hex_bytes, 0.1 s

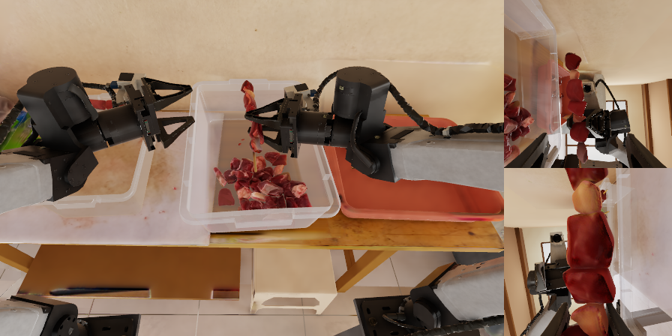R 7 344 370, -95 17 28, 16 99 -4, 34. L -113 315 381, 86 7 51, 10 -99 -4, 70. Camera 570, 1 79 61, 100 -2 0

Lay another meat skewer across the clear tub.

7F381581C7FC7EF836FFF7F48098127F77F87CE3EC
